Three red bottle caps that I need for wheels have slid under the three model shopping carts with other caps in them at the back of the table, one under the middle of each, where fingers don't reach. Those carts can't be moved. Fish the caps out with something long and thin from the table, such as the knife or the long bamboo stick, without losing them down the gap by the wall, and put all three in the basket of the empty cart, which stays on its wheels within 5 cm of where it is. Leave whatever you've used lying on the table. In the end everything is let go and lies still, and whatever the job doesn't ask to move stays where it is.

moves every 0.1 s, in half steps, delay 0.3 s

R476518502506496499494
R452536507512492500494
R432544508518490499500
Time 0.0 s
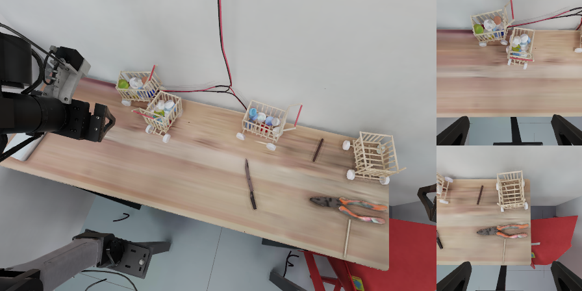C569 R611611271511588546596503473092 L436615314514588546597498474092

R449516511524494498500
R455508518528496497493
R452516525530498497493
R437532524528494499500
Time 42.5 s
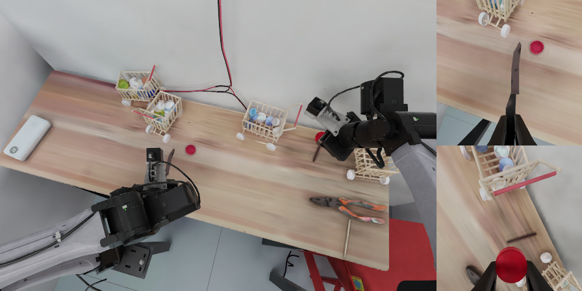C569 R575648318484594531566487574034 L462657289493584554600505505010

R565506486486468480490 L428462519496530501490
R562506485484470480490 L431468523504532497490
R564506484484472480490 L428472527508532497490
R547508477485478486490 L457478520509530496490
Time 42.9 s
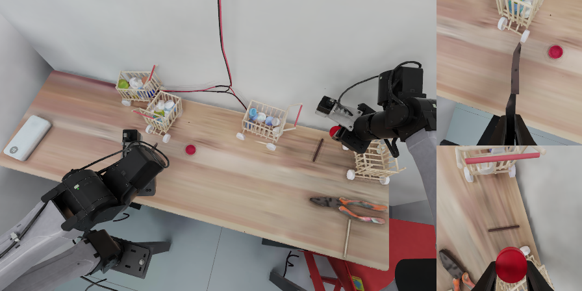C569 R583647321489595529554481582034 L450653294493588547600507502010

R553514468482482491490 L466488526516534497490
R562516462482486493490 L464494537524534496490
R577518464482488493490 L446492548531528494490
R584522458481490495490 L451492556540528495490
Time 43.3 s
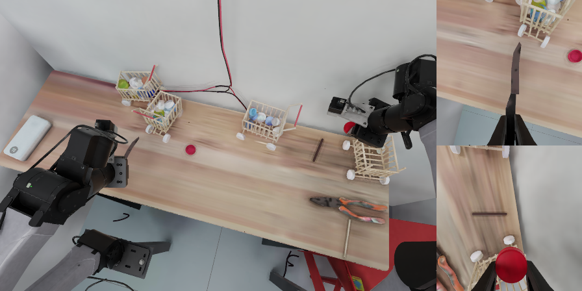C569 R593647324495596528541477588034 L437651298497588547600507493010

R581526455480492500490 L464494559546532498490
R579528451480494502490 L469498563551532499490
R551524454480494504490 L485484553547528500490
R542534460479494506490 L488476555549524499490
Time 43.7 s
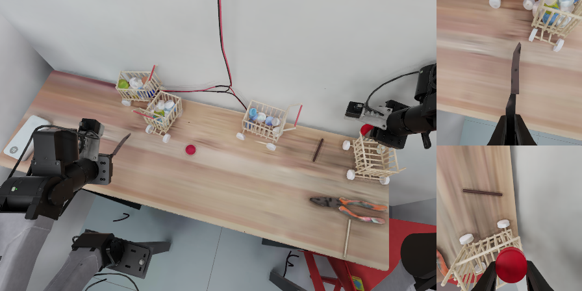C569 R606648323498597526538477590034 L426655303501585552599505491010

R538546465477494508490 L488474555549522501490
R526542465479496508490 L487476543541516501490
R512532463481498509490 L484478544541516501490
R494512465485498509490 L480480548543516500490
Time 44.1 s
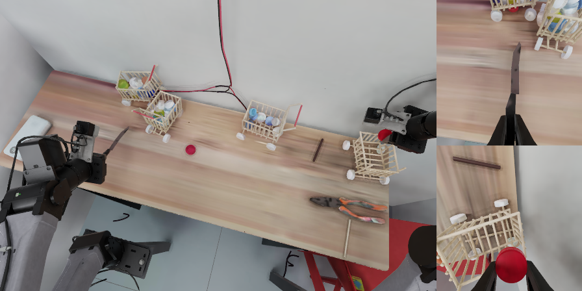C569 R618652321499598522535480591034 L420661309507577564598505483010

R484506468487498508490 L480510548546512498490
R482506471487500508490 L488526547552512495490
R482506471487500508490 L496520545552512495490
R485504472487500508490 L498504543548510497490
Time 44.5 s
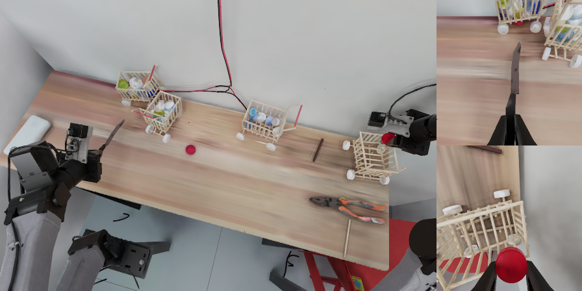C569 R622656320499598519535483592034 L416663312509569571598506482010

R488504478491500506490 L498482543545508500490
R491502485495500505490 L499480537539506501490
R495500495 L499474531533504500490
R495500497 L498476525528502499490
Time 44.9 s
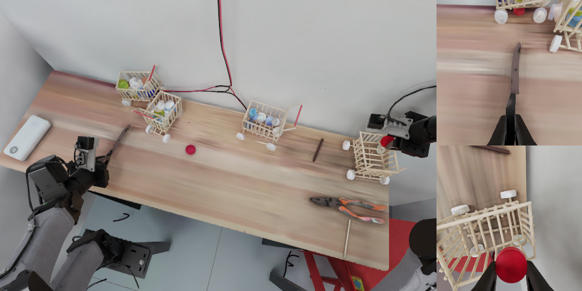C569 R621657317497599514535488593034 L416678314514562577598502480010

L498476523526502497490
L499484518522502496490
L501484516520502496490
L501480516520502496490
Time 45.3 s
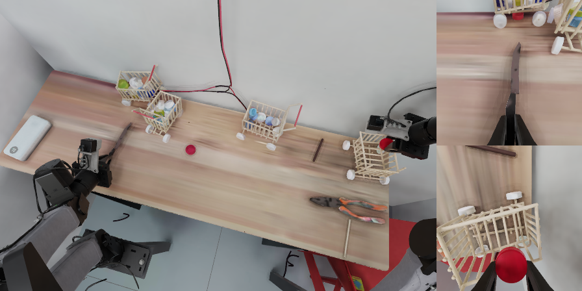C569 R620657316495599513535489593034 L416681316515557580598503480010

L499480516520502496490
L499482514518502497490
L501484514518502497490
L502482512516500497490
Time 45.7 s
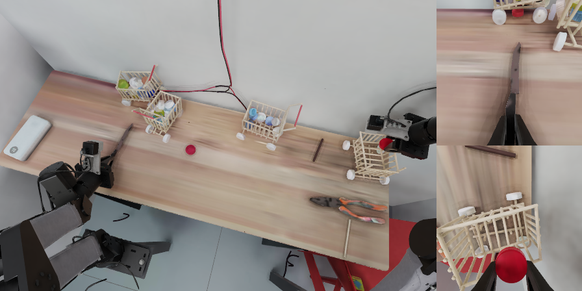C569 R620657316495599513535489593034 L416684316516556581598502480010

R502496502 L502480510514500498490
R502496502 L499476508512500498490
R502496502 L499476508510500498490
R502496502 L499476508510500498490
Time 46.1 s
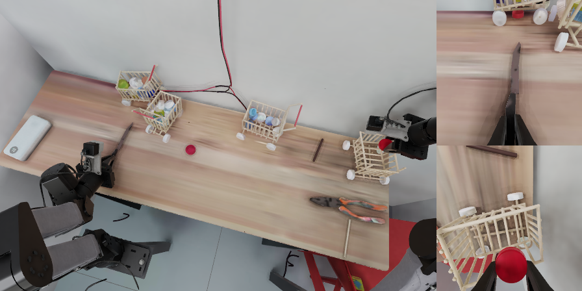C569 R620657316495599513535490593034 L416685317517554583598502479010

R502496502 L499476508510500498490
R502496502 L499478508510500498490
R502496502 L501480506510502498490
R502496502 L501486504508502499490
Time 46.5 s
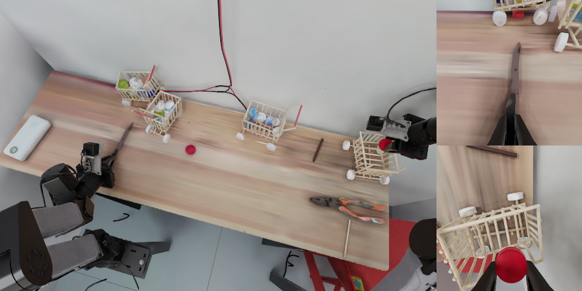C569 R620657316495599513535490593034 L416685317516553583598501480010

R500496502 L500492502
L502496502
R500496502
hold
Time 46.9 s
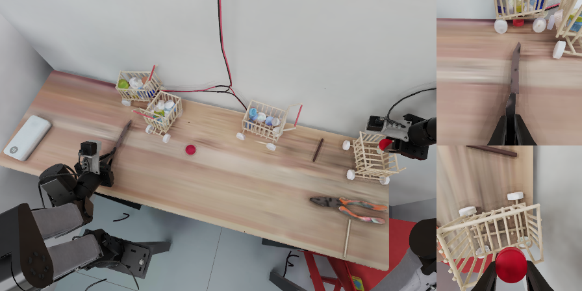C569 R620657316495599513536490593034 L416682318517549585598501479010

hold
hold
R501516506 L500502510
R501534508 L498502523498504500490
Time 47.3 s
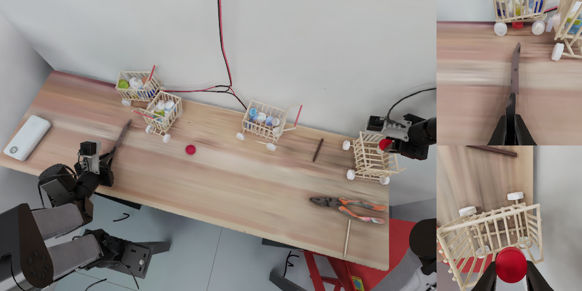C569 R620657316495599513536490593034 L416682318518549585598501479010

R502548510 L498502533
R503552516 L495500541500506500490
R504548522506500497490 L498498545500508502490
R504548524508500497490 L500498547500508502490
R504534520506500497490 L502496546502508502490
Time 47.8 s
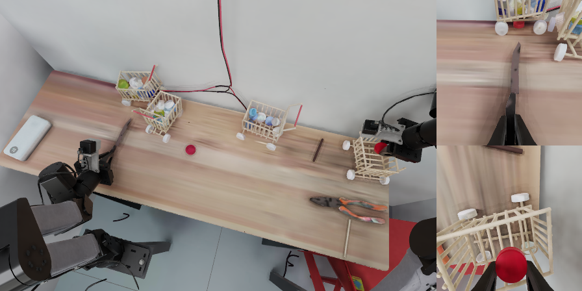C569 R620663315494599510536492593034 L416682319518549585598501479010

R503522516 L504498546502510502490
R503510516504500497514 L506500546500510502490
R500510510502500498511 L509500547500510502490
R499510508500500498510 L511500547500510502490
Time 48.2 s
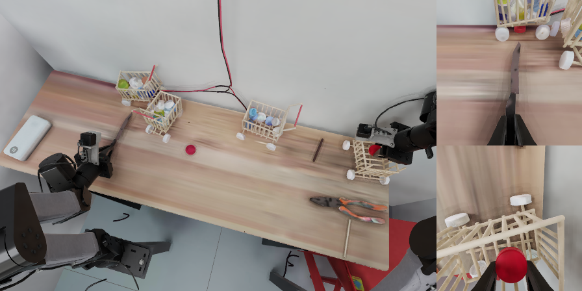C569 R620669316495599512536490593034 L415682326520549585597501476010

R497510507 L510504543498510500490
R500480498500500500500 L509506541498508500490
R504452491502500500500 L509506539498508500490
R504434487 L510510531496508499490
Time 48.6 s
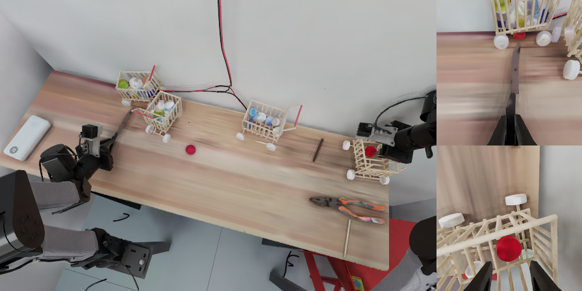C569 R621669317495599514536489593044 L416682332523548584596501472010

R499410482504500499500 L510510531496506499490
R497396474 L512510530496508499490
R497400470 L513512528494508499490
R468416479502500502500 L513514526494506499490
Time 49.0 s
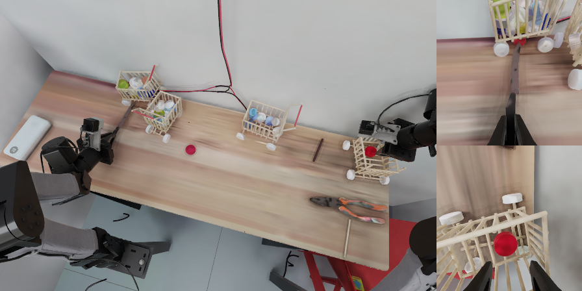C569 R621665318496599515536487593044 L416681336525547585595502470010

R436440483 L513516526494506499490
R417454491498500502500 L513520524491506497490
R402466499499500504500 L511520526491506497490
R400476500 L511516526492506499490
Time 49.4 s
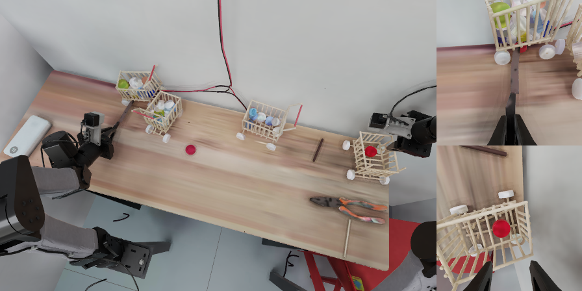C569 R620653317497598519536483592044 L417680340527546584595503468010

R407482501498508502500 L515520526491506497490
R436484495498510502500 L513522518489506498490
R437484491499516504500 L512522520489506498490
R435480491503520506500 L513522524489506498490
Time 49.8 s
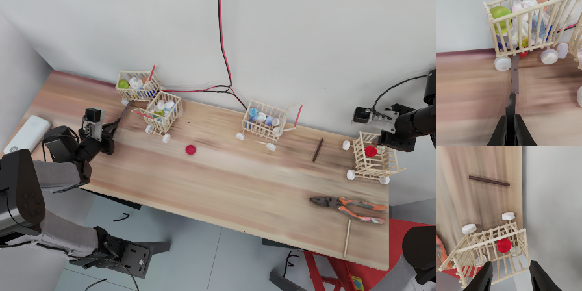C569 R606650320495598520533483593044 L417680344528546584594504467010

R437482491503522506500 L513522524489506498490
R428482487506528511500 L513522526490506500490
R422486484507534515500 L513522528490506500490
R440488484507532515500 L513522526492506499490
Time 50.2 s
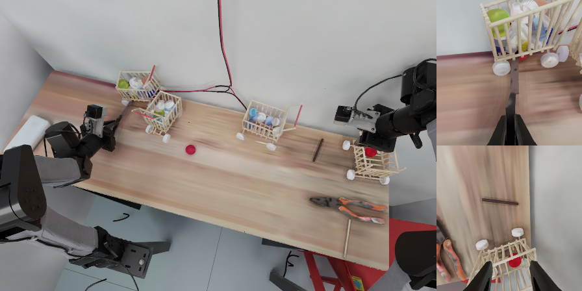C569 R595650319493598517537487592044 L418680346530546584594503465010

R433486488507536519500 L513522526492506499490
R427488489510540523500 L513522528492506499490
R435490489508534521500 L514522524490506500490
R427486489508534523500 L515522526493508505490
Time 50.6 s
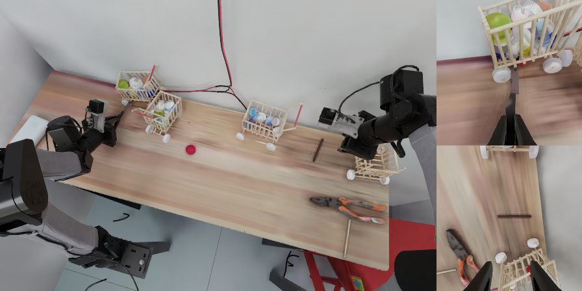C569 R584650315490598518550490586044 L418680350532546583593503463010

R423486492511538526500 L515522528494512509490
R433488492508534523500 L515522526496512511490
R426488495510532523500 L513520516488510512490
R421488502512532522500 L511518506480506514490
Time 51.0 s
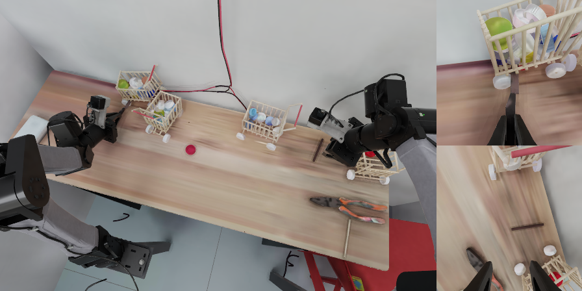C569 R574651310484597520564495577044 L419680354533546582592504461010

R429492499510528521500 L509516503478504512490
R420494508509524519500 L504510501478502514490
R418494517513522518500 L500504500479500516490
R416498517513518516500 L498498502479500516490
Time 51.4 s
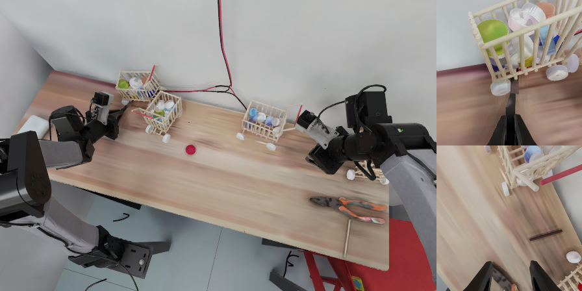C569 R563653307479595523573500568044 L421681356535550579590505457010

R414500520513514514500 L500498500479500518490
R416496527514512512500 L499500494477500518490
R414502532514510510500 L498500490477500518490
R438506529511510506500 L497502492480500516490
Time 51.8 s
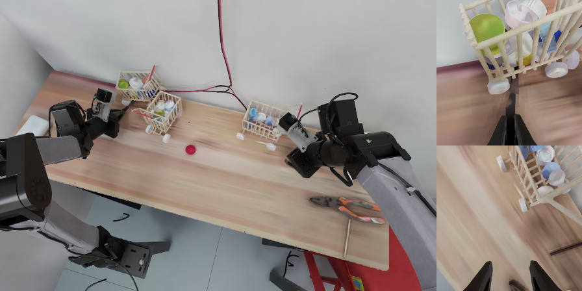C569 R550655307474593526577504563044 L421681356534557575590505456010

R441518531509510503505 L496504489479500516490
R435528536509510503505 L496504487479500516490
R424534538509508503500 L495502485477500516490
R433524534509506503500 L497504484479500516490
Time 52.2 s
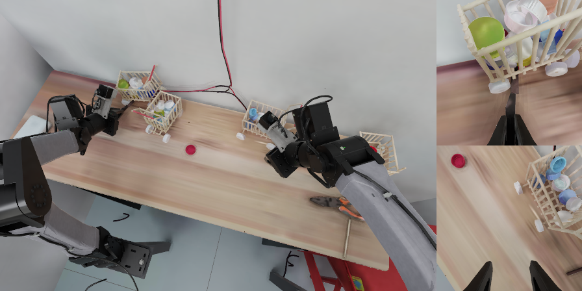C569 R538653308470590530577505563045 L421680356532562572590506456010

R434516538511506502500 L494504481479500516490
R429510545513508504500 L493504475477500516490
R416510552515508503500 L493504471475500517490
R429506545515506503500 L495506472477500516490
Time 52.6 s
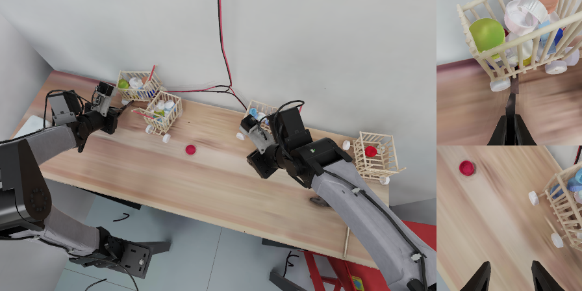C569 R528659309469590529577506564048 L420678355530566569589506455010

R429508543515506503505 L494508469476500514490
R427508548515508505505 L494508467474500515490
R414510552515508505500 L493508463473500517490
R427508544513506506500 L494510465474500515490
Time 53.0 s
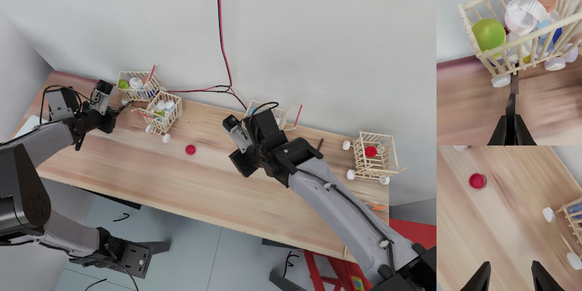C569 R517662311468589531576506564049 L419676354527570566589507455010

R426510540513506506500 L491512459476500514490
R424510542515508505500 L489514453478500514490
R411512549517508505500 L486514448478500514490
R426510540515506505500 L487516452480500512490
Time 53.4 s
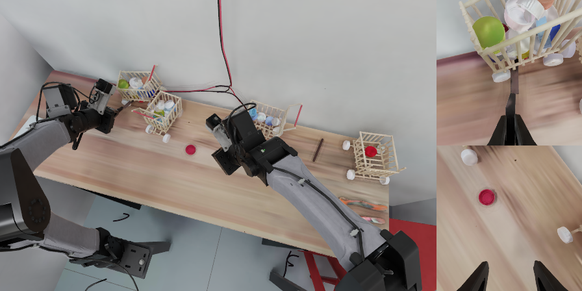C569 R505665314466588533576506565053 L419675352525574563589508455010

R428518539513506506500 L486518446479502510490
R431524543513508506500 L481520438479500510490
R429524547513508506500 L478520437479500510490
R441544543513508504500 L477520427479500510490
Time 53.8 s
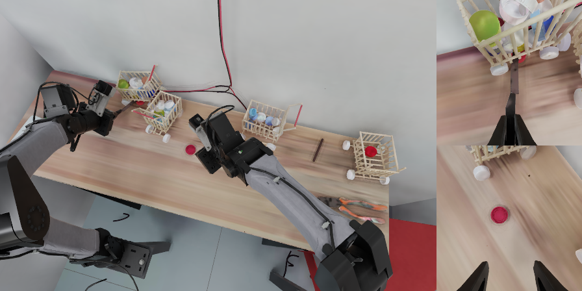C569 R493668315464587535575505566053 L418674348524576560588509454010

R450558539511506502500 L475520419477500510490
R463564543511506502500 L471520410475500511490
R471564544511508504500 L471518408475502509490
R478550536511506504500 L473520405473502509490
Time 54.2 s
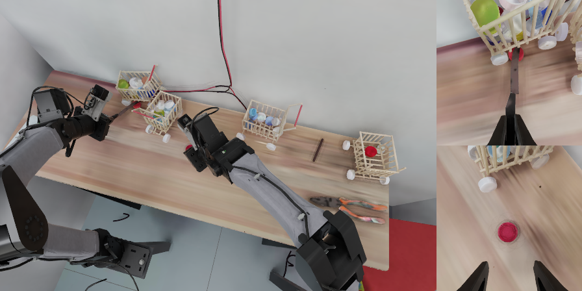C569 R486675319464586536576505565053 L415673342522577560588510454010

R482536534513506506500 L477522405473502509490
R485522529513506504500 L481522404473504507490
R488520523511506502500 L480520402473504507490
R495524517506506499500 L488506425482504499490
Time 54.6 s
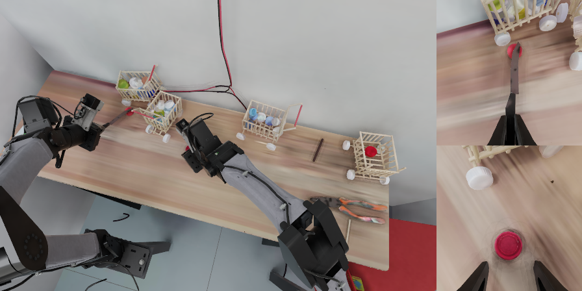C569 R484683321464586536576505565053 L411671334519579558589512455010

R496528513504506499500 L503494447492504491490
R496528513504506499500 L514482467501504486490
R496526513504506499500 L522478476506504479490
R497522509504504497500 L501480484516500477490
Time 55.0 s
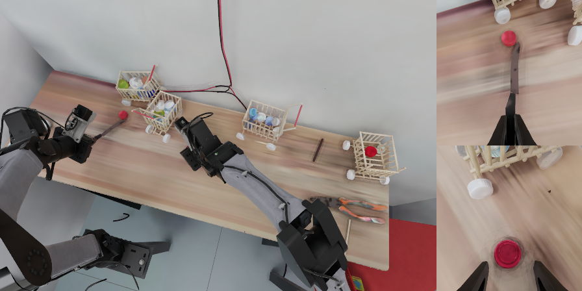C569 R483682323462584539576504565053 L406670325516582555589512456010

R497512507 L476486492526496475490
R497500505 L451502499534492474490
R496494503 L439508509540494476490
R496494503 L444526514537500481490
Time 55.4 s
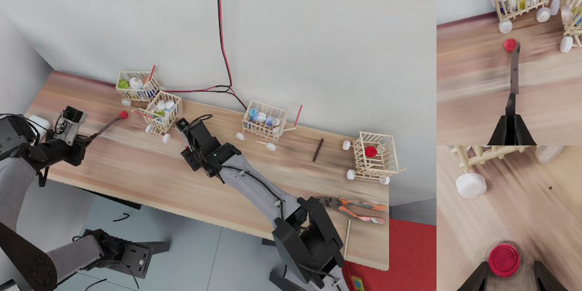C569 R483686324464584540577503563053 L404667323521575563592507461010

R498496500 L456536516532504486490
R498496500 L474530515525508491490
L484526511519508494490
L489526506513508496490
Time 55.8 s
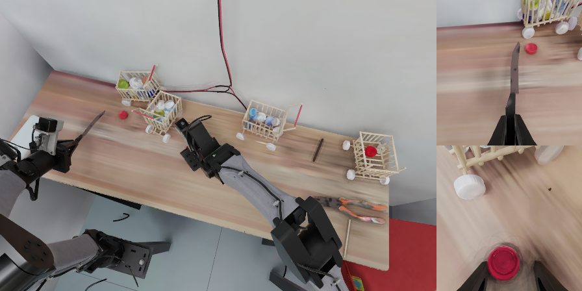C569 R482686324464584541578502563053 L393671323522560577595503470010

L494532499507506493490
L499534496503506491490
R498496500 L501532496501506492490
R498496500 L503530493501504492490
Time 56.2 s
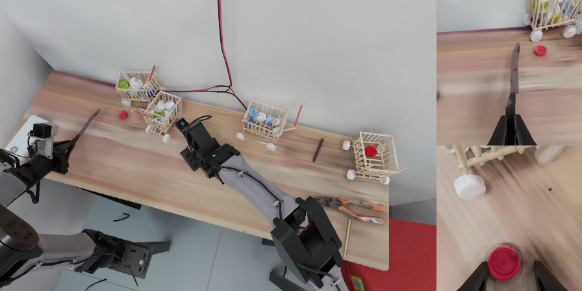C569 R482686324464584541578502563053 L389674325524553581595504470010

L503532493499504492490
L504532491499504492490
L505532493499504492490
L507526493497504492490
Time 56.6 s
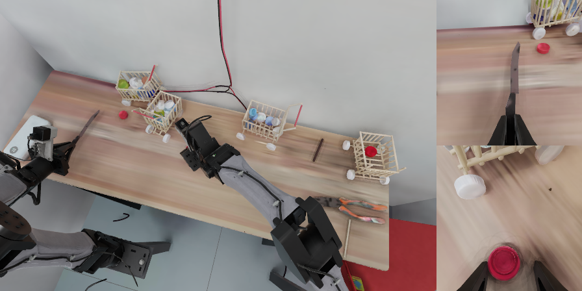C569 R482686324464584541578502563053 L388676325524552582595503470010

L509522492497504492490
L511518494497504494490
L511518494497504494490
L511518492497504492490
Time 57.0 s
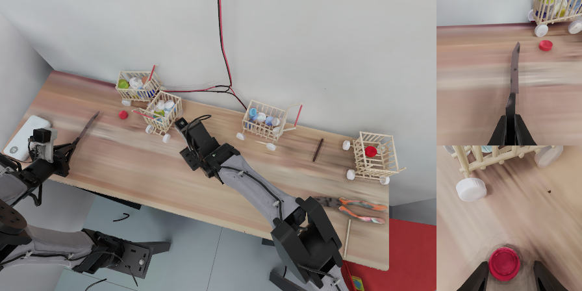C569 R482685325464583542578502563053 L387678325525551582595502470010

L511520492497504492490
L511516492497504492490
L509510494497502494490
L508504497
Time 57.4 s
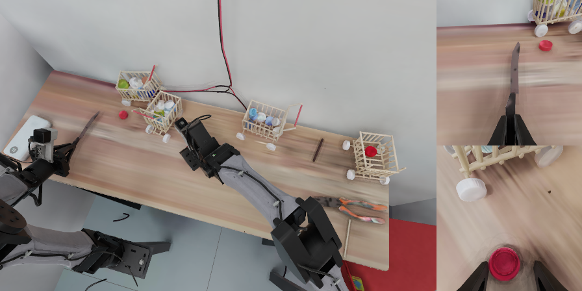C569 R482685325464583542578502563053 L387679324526551582595501470010

L505504495
L505506495
L506504497
L504504497
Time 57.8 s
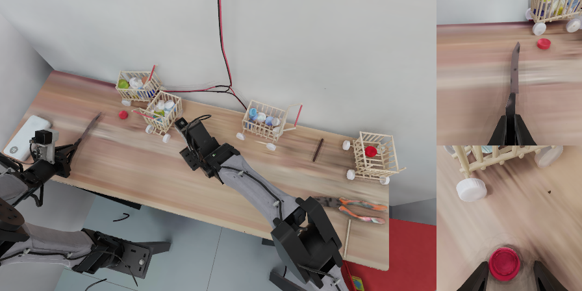C569 R482685325464583542578502563053 L388680324527551582595500469010

L502504498
hold
hold
hold
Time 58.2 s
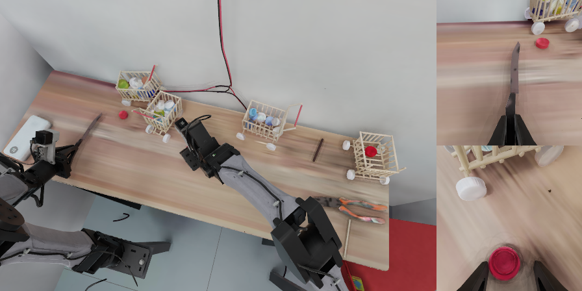C569 R482686325464584541578502563053 L388680324527551581595499469010

hold
R498502498 L500508500
R495504495 L498516498502500500490
R491504494 L498520498
R489506494 L494518503507502503490
R493506497 L489512508511502506490
R498506500 L488510510514502508490
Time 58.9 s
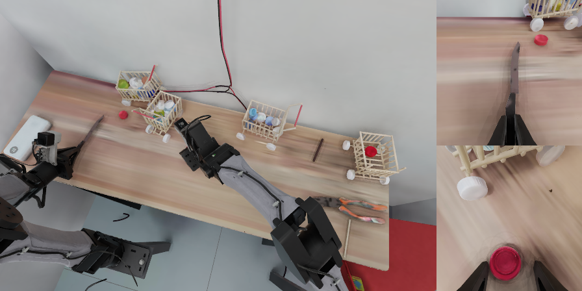C569 R482686324464584541577502563053 L389683323529552580595496469010

R503506504500504500460 L487502508512502508490
R503504504500504500460 L487496508510502510490
R503504504500504500467 L487494508508500511490
R503504504500504500468 L487494508506500509490
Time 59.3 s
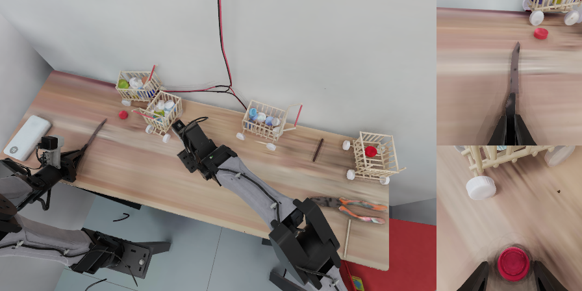C569 R480686323463584541577502564034 L390687322531550581595493468010

R503504504500502500468 L489494508506500509490
R503504504 L489494508506500509530
R503504504 L489494508505500507530
R505504503 L493496505503500506522
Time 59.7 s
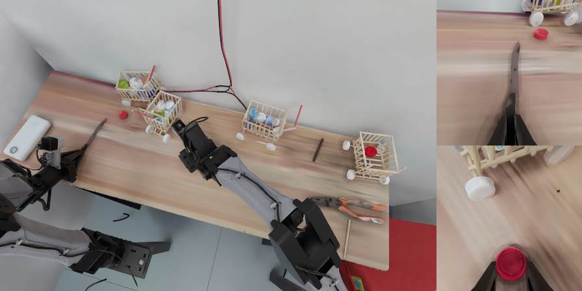C569 R480686323463584541577503563033 L389687322530549581595494468010

R504504501 L496500503
R502504502
R502504502
R502474502
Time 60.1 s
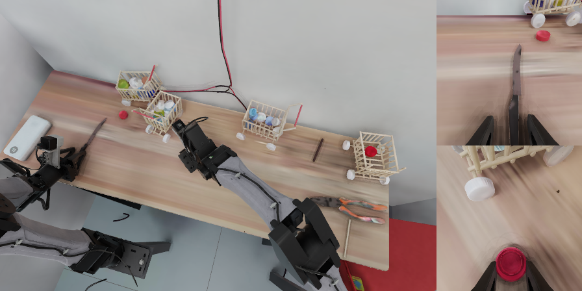C569 R480686323463583541577503563033 L388686323529548582595498468038

R502444500
R500426500
R519410494
R538404487498500498490
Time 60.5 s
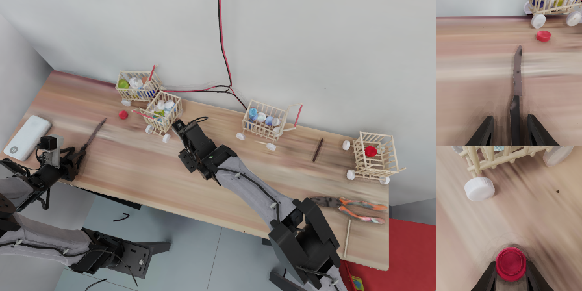C569 R480685323464584541577503563033 L388686323529548583595498468038

R542408482
R562402483 L500476500
R580406481500500502490 L500450500
R595418475498498500490 L500426500
